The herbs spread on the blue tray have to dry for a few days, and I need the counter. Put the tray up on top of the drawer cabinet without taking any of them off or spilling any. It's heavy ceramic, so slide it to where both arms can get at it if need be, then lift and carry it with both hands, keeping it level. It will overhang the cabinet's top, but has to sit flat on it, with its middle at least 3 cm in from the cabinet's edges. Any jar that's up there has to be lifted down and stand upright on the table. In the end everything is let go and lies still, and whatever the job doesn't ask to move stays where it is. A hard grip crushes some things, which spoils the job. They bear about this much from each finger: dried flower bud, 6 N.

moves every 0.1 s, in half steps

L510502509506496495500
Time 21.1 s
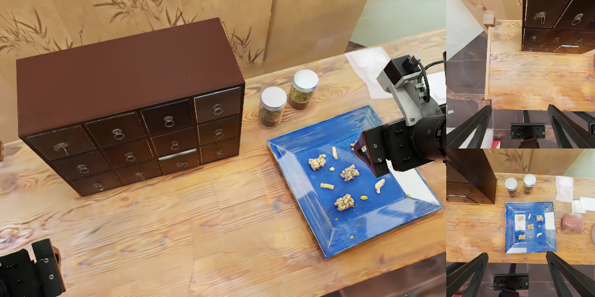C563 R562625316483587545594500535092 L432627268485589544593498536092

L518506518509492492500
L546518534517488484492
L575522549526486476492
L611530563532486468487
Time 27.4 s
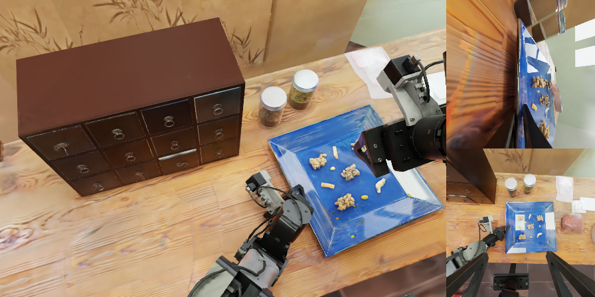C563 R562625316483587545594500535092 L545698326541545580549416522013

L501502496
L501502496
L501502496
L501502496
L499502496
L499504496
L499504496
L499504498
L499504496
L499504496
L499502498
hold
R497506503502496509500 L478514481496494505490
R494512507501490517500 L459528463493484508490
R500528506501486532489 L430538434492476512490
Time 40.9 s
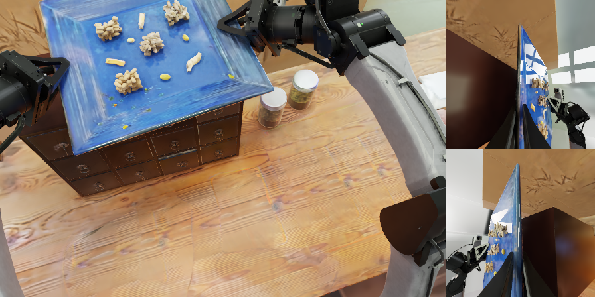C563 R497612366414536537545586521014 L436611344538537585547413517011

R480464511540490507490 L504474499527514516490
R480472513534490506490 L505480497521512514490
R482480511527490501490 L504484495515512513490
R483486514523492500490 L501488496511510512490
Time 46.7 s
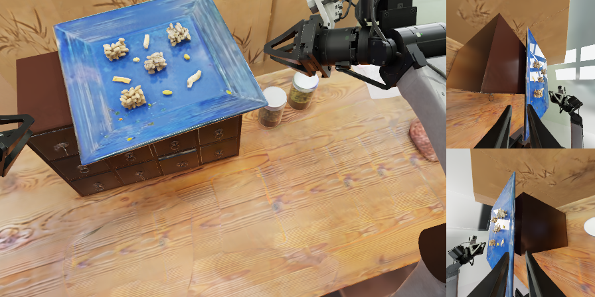C563 R518617357416544533551583520027 L425616319540544580547415524026

R499506504 L498506501
R499506504 L498504501
R499506504 L498504501
R499506504 L499504502
R499506504 L499504502
R499506504 L499504502
R499506504
R499504504
R499504504
R499504504
R499504504
R499504504
R499504504
R499502504
R499502504
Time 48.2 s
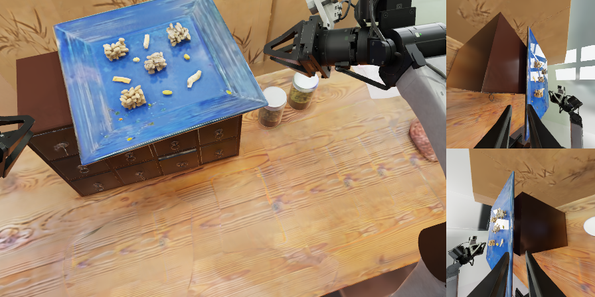C563 R518618357416544533551584520027 L425616319540544580546415524026

hold
hold
R500496500
R500496500
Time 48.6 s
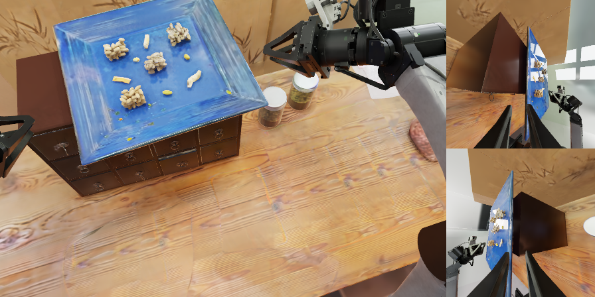C563 R518618357416544532551584519027 L425616319540544580546415524026

R500496500
R500496500
R500496500
R500496500
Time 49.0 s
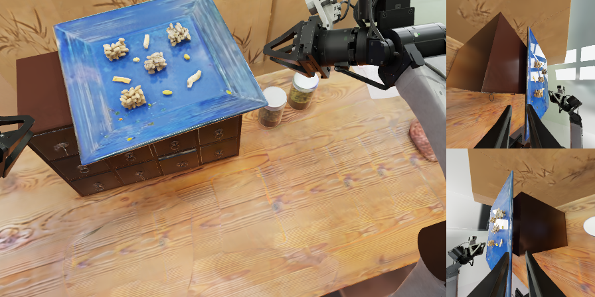C563 R518618357416544532551584519027 L425616319540544580546415524026

done
